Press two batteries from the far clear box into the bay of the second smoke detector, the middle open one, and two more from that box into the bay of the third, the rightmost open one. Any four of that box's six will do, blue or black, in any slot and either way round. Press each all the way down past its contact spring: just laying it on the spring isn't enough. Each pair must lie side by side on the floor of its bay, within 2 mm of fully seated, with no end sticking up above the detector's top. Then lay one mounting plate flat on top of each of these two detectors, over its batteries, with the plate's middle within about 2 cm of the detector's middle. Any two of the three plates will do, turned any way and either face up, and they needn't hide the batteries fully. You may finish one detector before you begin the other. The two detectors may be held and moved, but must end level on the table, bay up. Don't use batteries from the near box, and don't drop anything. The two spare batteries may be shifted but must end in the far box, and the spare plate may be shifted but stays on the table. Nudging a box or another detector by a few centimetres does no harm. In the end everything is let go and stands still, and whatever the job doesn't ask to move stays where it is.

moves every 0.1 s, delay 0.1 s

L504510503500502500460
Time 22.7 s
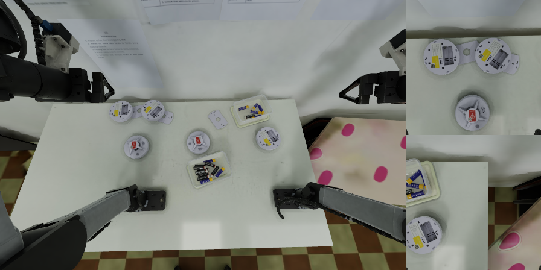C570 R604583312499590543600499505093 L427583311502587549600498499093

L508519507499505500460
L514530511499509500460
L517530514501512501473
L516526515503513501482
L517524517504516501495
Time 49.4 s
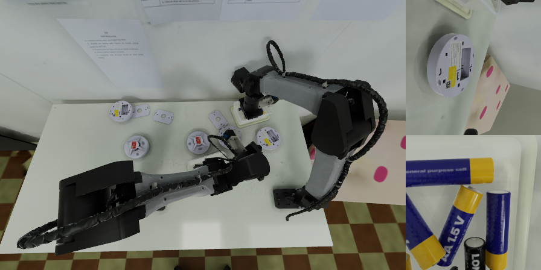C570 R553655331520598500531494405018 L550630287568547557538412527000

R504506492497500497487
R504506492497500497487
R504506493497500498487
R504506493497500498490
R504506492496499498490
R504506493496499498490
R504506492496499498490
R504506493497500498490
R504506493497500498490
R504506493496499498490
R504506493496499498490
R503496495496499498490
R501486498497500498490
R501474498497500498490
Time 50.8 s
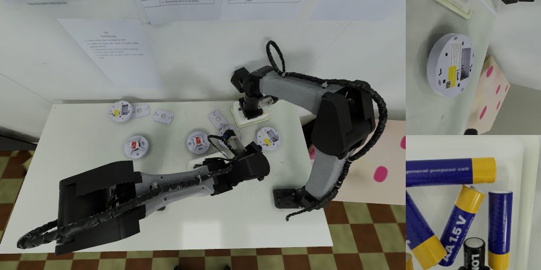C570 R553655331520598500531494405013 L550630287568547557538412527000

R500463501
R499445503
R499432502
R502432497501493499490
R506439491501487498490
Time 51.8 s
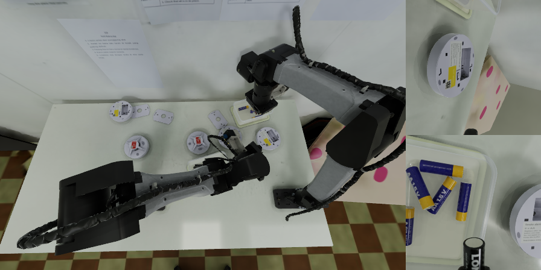C570 R556633325524597498548486414013 L550630287568547557538412527000

R509484499511470499490
R507484502512470500490
R506484503512470501490
R505484504512471501490
R505484504513471501490
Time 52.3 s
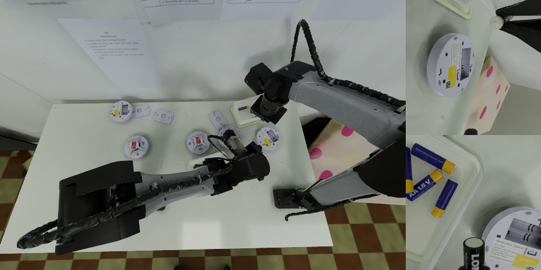C570 R561633317524597509576487437013 L550630287568547557538412527000

R504485504513471502490
R504485504513471502490
R503484505513471502490
R503485505513471503490
R503485505513471504490
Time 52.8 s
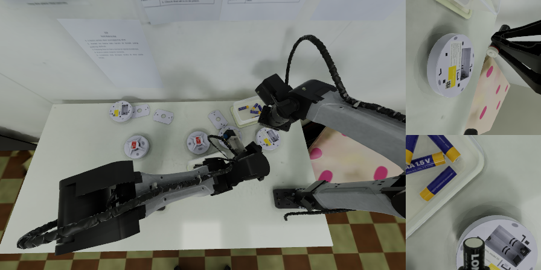C570 R565634312518596520593490466013 L550630287568547557538412527000

R502486504512471504490
R502486504512471505490
R501487504511471506490
R501488502511471506490
R500488502512471506490
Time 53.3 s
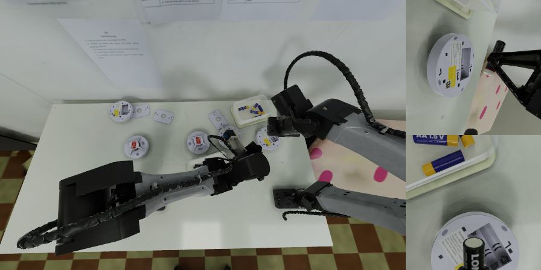C570 R569635307507596528600493498013 L550630287568547557538412527000

R500490501512470507490
R500492500512470507490
R498495503511472507490
R495496506511475507490
R493496510511479506490
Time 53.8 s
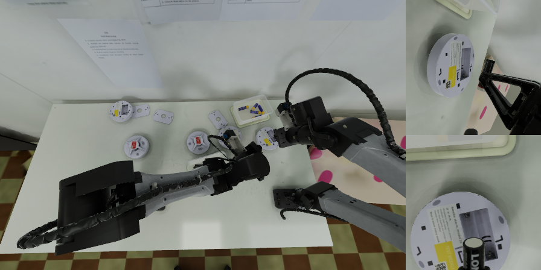C570 R573639301494595531596497528013 L550630287568547557538412527000

R492494512512483506490
R491488514512488506490
R492487515511492505490
R493488516511495505490
R494492515510497505490
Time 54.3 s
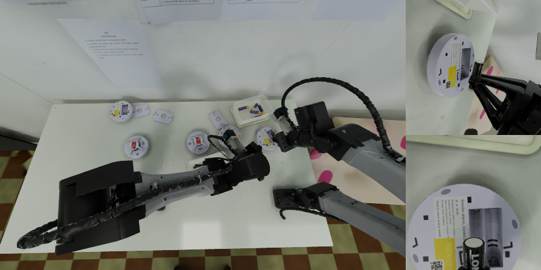C570 R573642300487594530590499543013 L550630287568547557538412527000

R495494514509498505490
R495491515510499504490
R494488516510499504490
R495487516509499504490
R495486515509499504490
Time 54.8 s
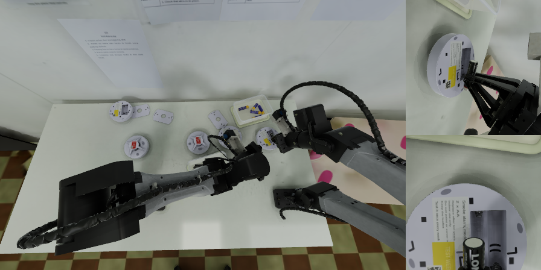C570 R573644300485594531590500544013 L550630287568547557538412527000

R495486515509499504490
R495486514508499504490
R495487514508499504490
R495487514508499504490
R495487514508499504490
R495487514508499504490
R496487514508499504490
R496487512507499503490
R497489510506499502490
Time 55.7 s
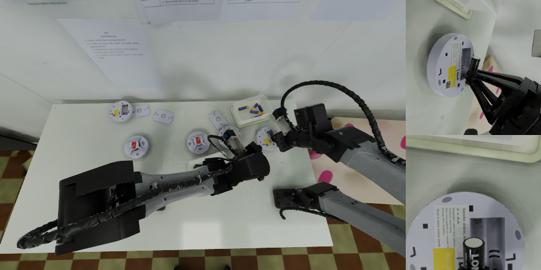C570 R573643301484593533590500544013 L550630287568547557538412527000

R497490508505499502490
R497490508505500502490
R497490507505500502490
R497490507505500502490
R498490507505500502490
R498491507505500502490
R498491506504500502490
R498491506504500502490
R498491506504500501490
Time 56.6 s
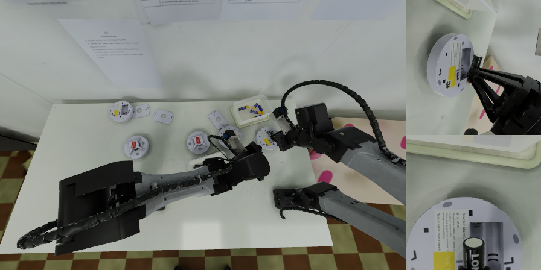C570 R572643302483592534590500544013 L550630287568547557538412527000

R498492506504500501490
R498491506504500501490
R498491506504500501490
R498491506504500501490
R499496506504500501490
R501500507504500501490
R501503507504500501490
R502506504
R501507503
R501506503
R501506503
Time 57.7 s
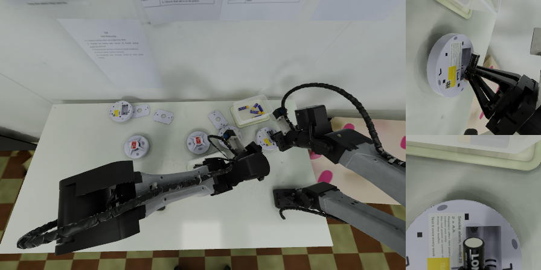C570 R573645303483591537590499544013 L550630287568547557538412527000

R501506502
R500505501
R499503502
R499501502
hold
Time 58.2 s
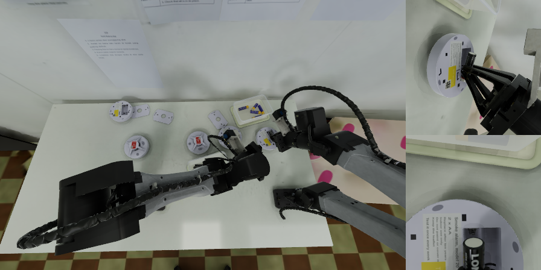C570 R573646303483591537590499544013 L550630287568547557538412527000

hold
hold
R500501501500500501514
R500501501500500501507
R500500501500500501505
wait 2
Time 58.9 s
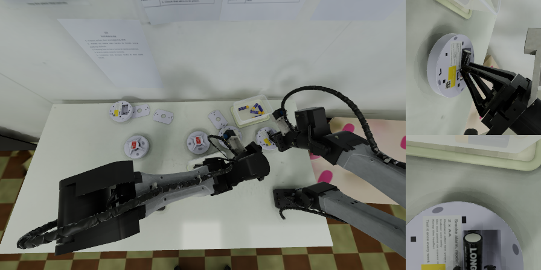C570 R573646303482591538590499544020 L550630287568547557538412527000

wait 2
R500492500
R500483500
R499480502495500497500
R498478506491500495500
R497482508486500493500
R499490503482500491500
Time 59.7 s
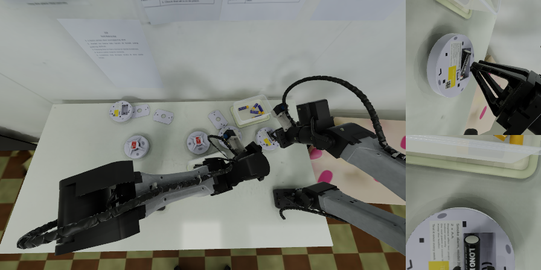C570 R572641306483593534590501544020 L550630287568547557538412527000

R500493498480500490500
R501492496480500489500
R502493493486500491480
R504496491491501493480
R505498488494501495494
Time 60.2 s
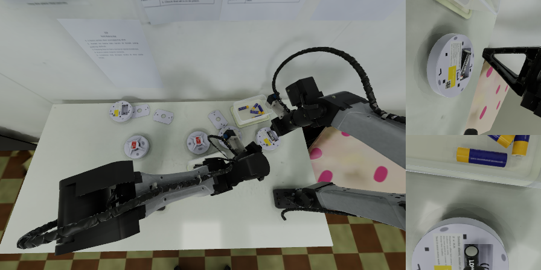C570 R571639310490598515589502545003 L550630287568547557538412527000

R504497491496501496500
R502497495498501497500
R502496496498501497500
R502499497499500497500
R501502497499500497500
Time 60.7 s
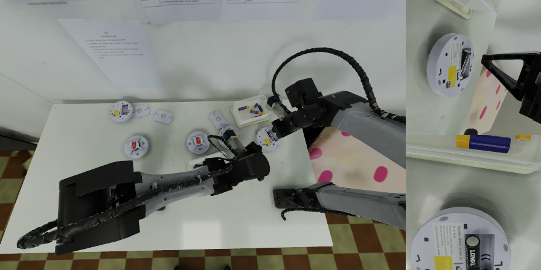C570 R571639308492599512589502545000 L550630287568547557538412527000

R501505498499500497500
R501507498499500497500
R502510497499500497500
R502508496498500497500
R501505496499500497500
R501502498
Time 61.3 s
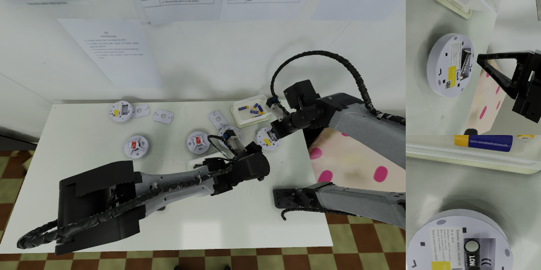C570 R571641308492599512589502545000 L550630287568547557538412527000

R501502497
R502502496499500497500
R502502496498500497500
R502502496498500497500
R502501496498500497500
R502501496498500497500
R502501496498500497500
R502501496499500497500
R502501496498500497500
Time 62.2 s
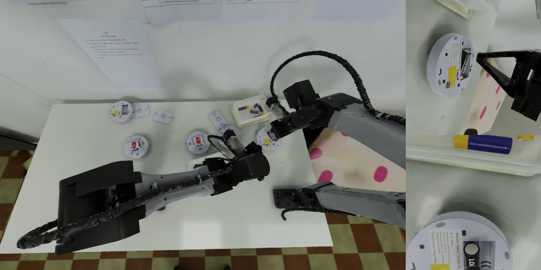C570 R571641308492599512589502545000 L550630287568547557538412527000

R501501496
R501501496
R501500496
R501500496
R501500496
R501500496
R501500496
R501500496
R501500497
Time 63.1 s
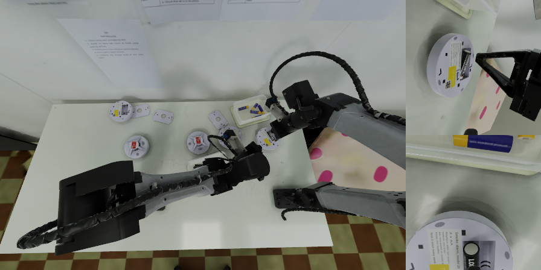C570 R571642308493599512589501545000 L550630287568547557538412527000

R501499498
hold
hold
hold
R500498501
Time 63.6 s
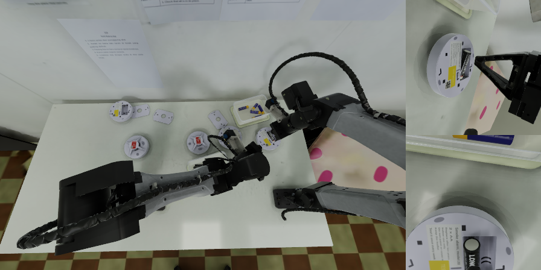C570 R572642307494599510589500545000 L550630287568547557538412527000

R500498502
R499504502
R499509503
R499513503
R499516502
R499516495498500501500
R499515490496500502500
R499514488495500501500
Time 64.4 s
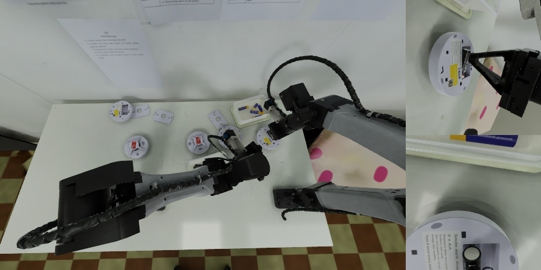C570 R571645308494599511589500545000 L550630287568547557538412527000

R501516483493500500500
R502516481492500500500
R503517479490500499500
R503517480491500499500
R502514482491500500500
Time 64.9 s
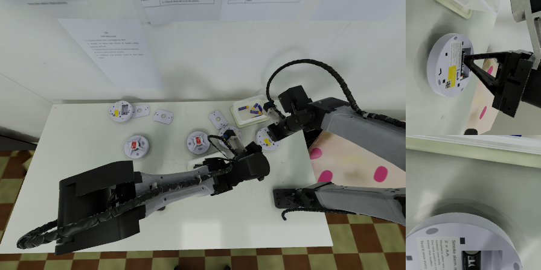C570 R572647306495599509590501545000 L550630287568547557538412527000

R502515480491500500500
R503516478490500499500
R503518476489500499500
R503518475489500499500
R503518475489500499500
R503518475489500499500
R503518475489500499500
R504518475489500499500
R504518475489500499500
R503518475489499499500
R503518475489499499500
R504518475489500499500
R502513483492500499500
R501507492496500500500
R500502500500500500500
R499497507504500501500
R499485507504500501500
R499472505
R498460506503505500521
R498453505504511500521
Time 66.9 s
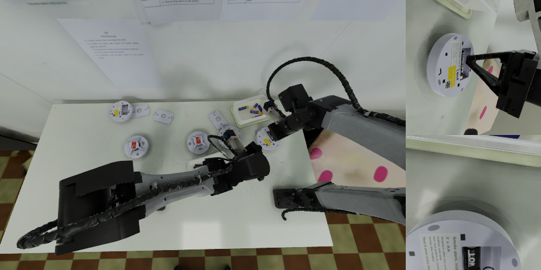C570 R571644307495599509590501544003 L550630287568547557538412527000

R498462504503518499514
R498473502502523499500
R498482504501526498500
R498486507502528498500
R498489510503529497500
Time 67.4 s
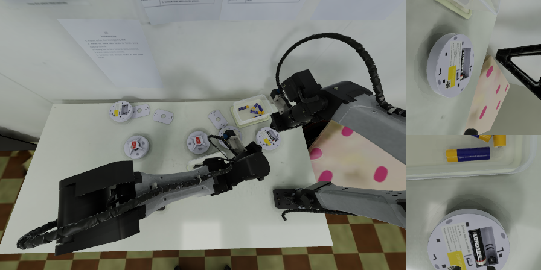C570 R569632310498599514597498524020 L550630287568547557538412527000

R498492511502530497500
R498493512502530497500
R498493513503530497500
R498494512503530496500
R498494511503530496500
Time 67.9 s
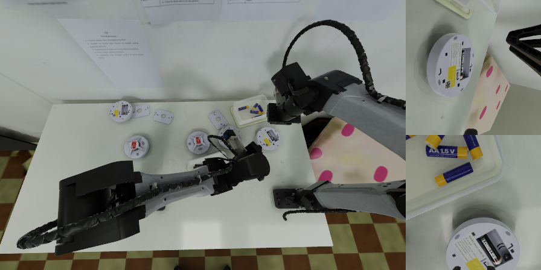C570 R566630314507599515599495491020 L550630287568547557538412527000

R499495511502531496500
R500495511502531495500
R500495511502530495500
R500495510502530495500
R500495509501530495500
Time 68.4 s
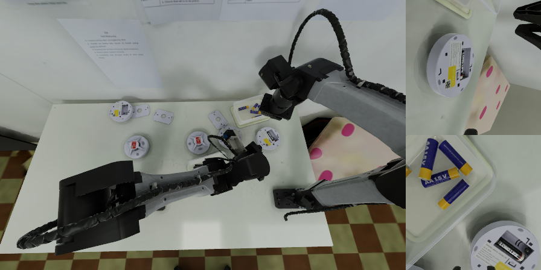C570 R563628319515598513590492457020 L550630287568547557538412527000

R501495508501530494500
R501496508500530494500
R501497507500529493500
R501498507499529493500
R501499507498529493500
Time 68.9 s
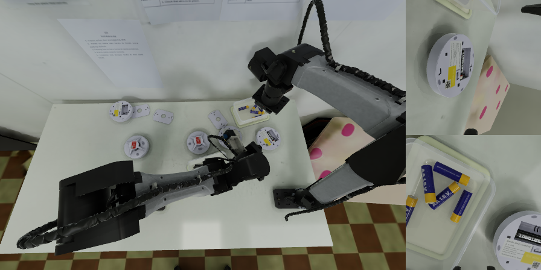C570 R560628325522597507569489429020 L550630287568547557538412527000

R501501507498529493500
R501504507497529493500
R504509502497525494500
R506512498497520494500
R508512494496515495500
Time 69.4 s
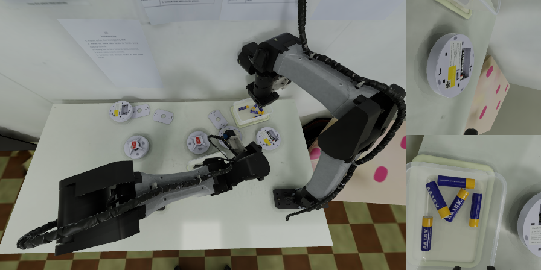C570 R557630330527596498543487411020 L550630287568547557538412527000

R507510495497512496500
R506509497498508497500
R506509498498505498500
R506510498498503498500
R506513498497502499500
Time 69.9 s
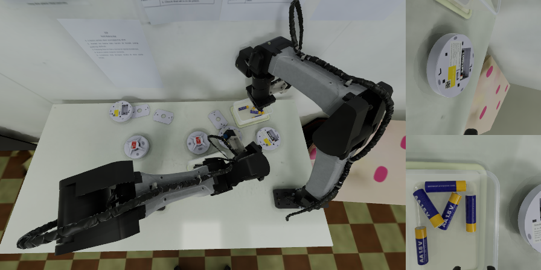C570 R557633330529596495533485407020 L550630287568547557538412527000

R506513497497501498500
R506511497497501498500
R506508497497501498500
R506507497497501498500
R506507497497501498500
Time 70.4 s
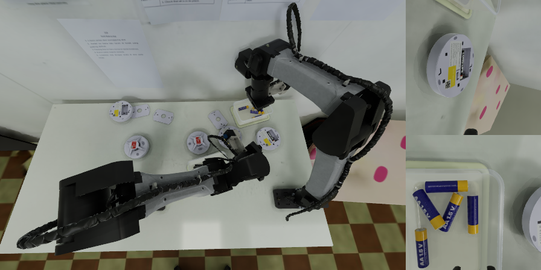C570 R557635330529596495532485406020 L550630287568547557538412527000

R507507497497501498500
R506506497497501498500
R507506496497501498500
R507506496497501498500
R507506496497501498500
R507506496497501498500
R507506496497501498500
R506505497497501498500
R505503498498501499500
R505503499
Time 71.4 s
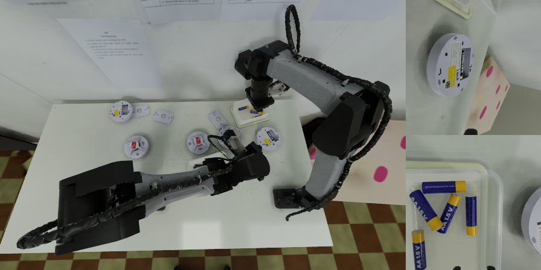C570 R557635329529596494532485407020 L550630287568547557538412527000

R505503498
R505503498
R505503499
R505503498
R505503498
R505503498
R505503498
R505503498
R505503498
R504502499
R502502499
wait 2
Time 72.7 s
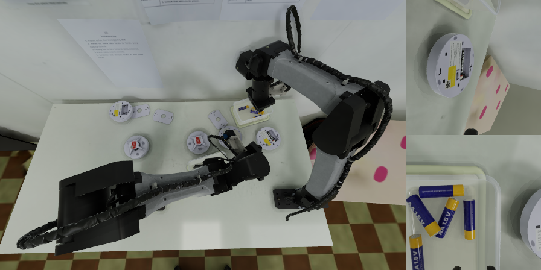C570 R558636329529595493531484406020 L550630287568547557538412527000

hold
R504510497
R507519495
R507528497
R503527503
R498521510505499502500
R497521511504499502500
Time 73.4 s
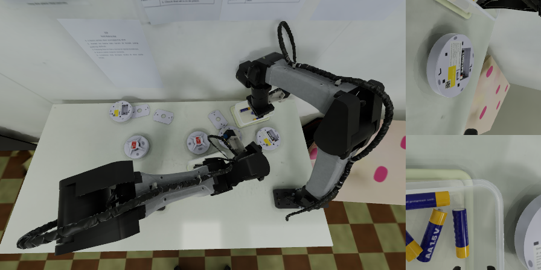C570 R561643326532594488530478407020 L550630287568547557538412527000

R497518509503499502500
R499514506
R500513504
R499511504
R499508503
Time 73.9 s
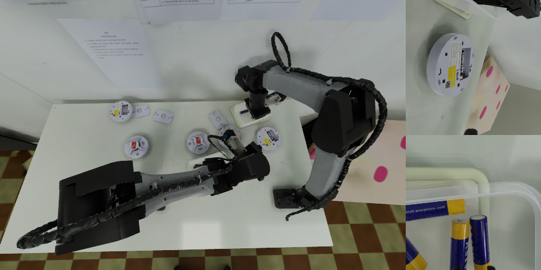C570 R561651327530595491530481406020 L550630287568547557538412527000

R499508503
R499511503
R499513502
R500515502
R500518502
R500520502
R500520502
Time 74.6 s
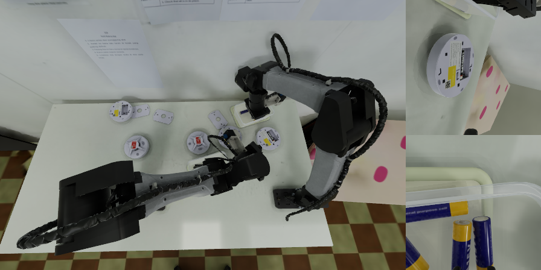C570 R561651328530595492530482406020 L550630287568547557538412527000

R500519501
R500519501
R501519500
R501519500
R500519500
R500519500
R501519500
R500512500
R500506500
R500502501
R500499501
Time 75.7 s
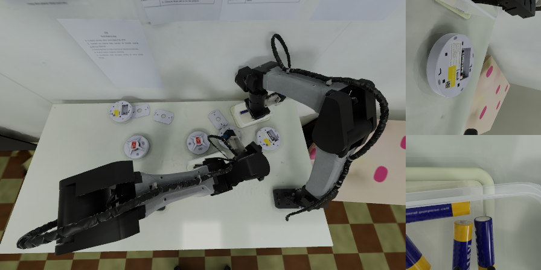C570 R561651328530595492530483406020 L550630287568547557538412527000

R500495500
R499490500
R499481500
R499471500
R498464500
R499460498
R499463497
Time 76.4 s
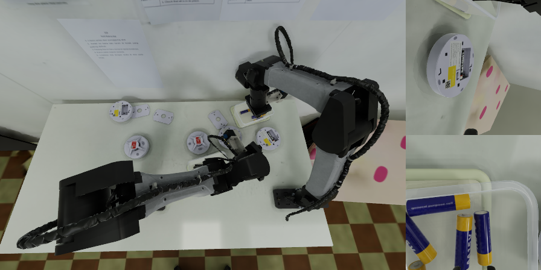C570 R560647329530595492530482406020 L550630287568547557538412527000

R500466497
R500473496
R500479497
R499483497
R498484499
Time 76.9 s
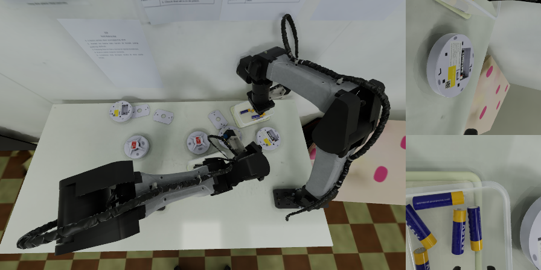C570 R560640328531595490530480407020 L550630287568547557538412527000

R498484500503498501500
R497484501503498502500
R497484501503498502500
R498484501503499502500
R498484501503499502500
R497484501503499502500
R497484501503498502500
R497484501503498502500
R497484501503498502500
R497484501503499502500
R498484501503499502500
R498485501503499502500
R498485501503499502500
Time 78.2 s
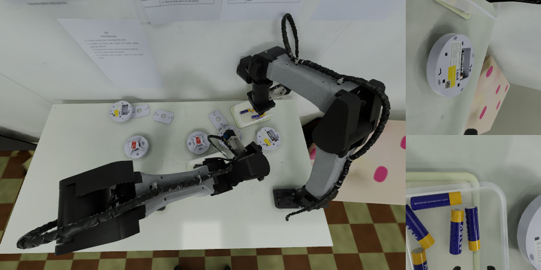C570 R561640328531594489530480407020 L550630287568547557538412527000

R498486501503499502500
R498486501503499502500
R498486501503499502500
R497486501503499502500
R498486501503499502500
R498488501
R498490501
R498492500
R498492501
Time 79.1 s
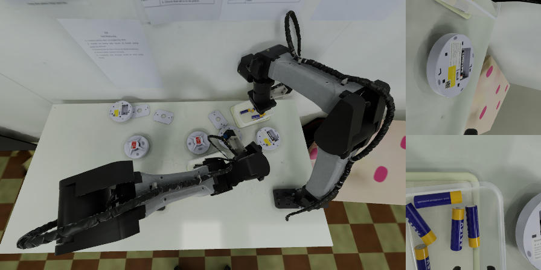C570 R560638328531595491530481407020 L550630287568547557538412527000

R499493501
R499493501
R494487504508498503500
R489480508514498505500
R487477511521497507500
R484478513525497508500
R483483516527497508500
R482486522528498508500
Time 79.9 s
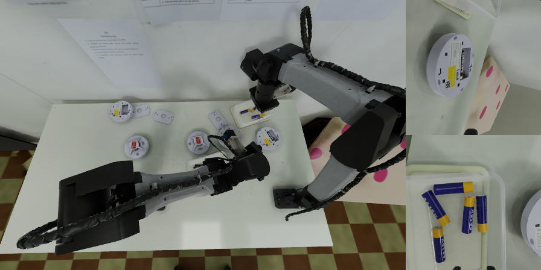C570 R558632328523597506534498406020 L550630287568547557538412527000

R484496524525499507500
R487503524521499505500
R489507521517500504500
R491506519515500503500
R492500516513500503500
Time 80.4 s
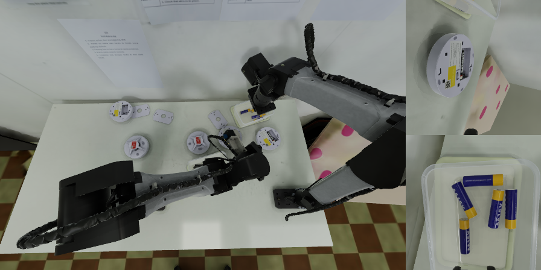C570 R555634331517595525535518408020 L550630287568547557538412527000

R493497514511500502500
R494497513509500502500
R495500510507500501500
R496503508506500501500
R497502507505500500500
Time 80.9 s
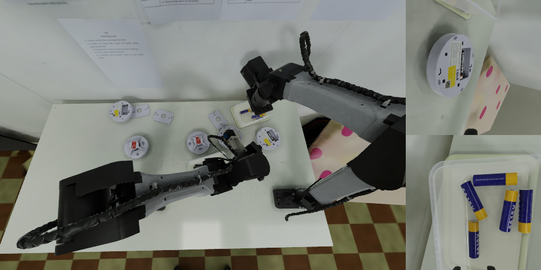C570 R554636333515594530535524409020 L550630287568547557538412527000

R497501507505500500500
R497499506505500500500
R498499506505500500500
R498499505504500500500
R498499505504500499500
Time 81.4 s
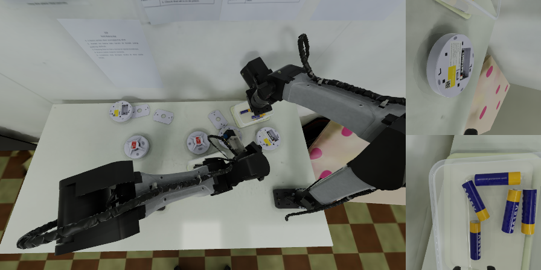C570 R554637333515594531535525410020 L550630287568547557538412527000

R498498505504500500500
R498498505504500500500
R498498505504500500500
R498498505504500500500
R498498505504500500500
R499498505504500499500
R499498503503500499500
R499498502
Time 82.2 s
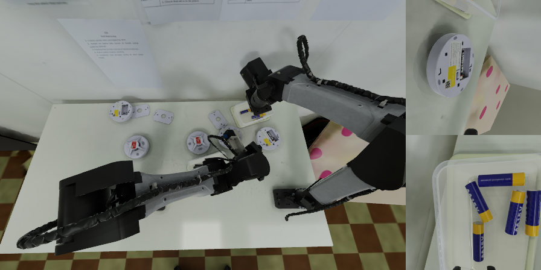C570 R553637334515593533535527410020 L550630287568547557538412527000

R499498501
hold
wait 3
R499508500
R499518500501501500500
R499529502
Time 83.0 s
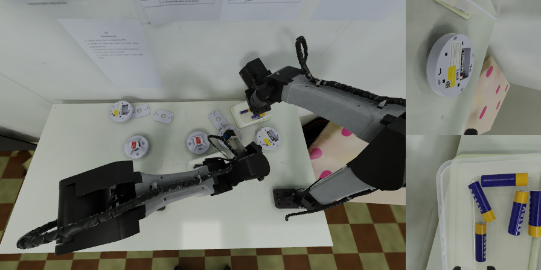C570 R553638334515593534535527410020 L550630287568547557538412527000

R499532504
R498526506
R498528506
R499527506
R500524504
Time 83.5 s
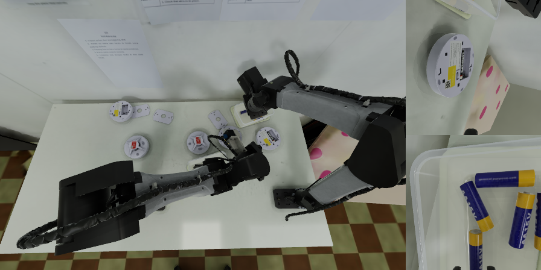C570 R553645335515592536535529411020 L550630287568547557538412527000

R501523503
R501522503
R502519502
R502520501497501499500
R503520500497501499500
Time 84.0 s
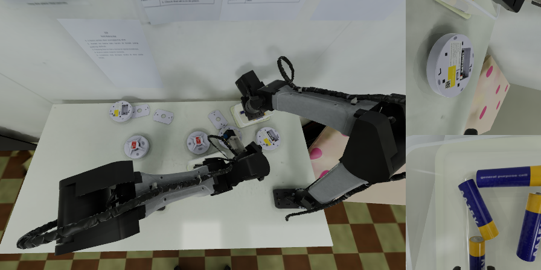C570 R552649336514592537534530411020 L550630287568547557538412527000

R503520500497501499500
R503521500497501499500
R503522500497501499500
R503521500497501499500
R504518499497501499500
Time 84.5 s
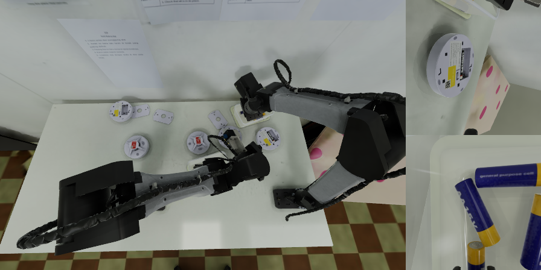C570 R552652337514592537534531411020 L550630287568547557538412527000

R504515499497501499500
R504514499497501499500
R503513499497501499500
R503513498497501499500
R504513498497501499500
R504514498497501499500
R504514498497501499500
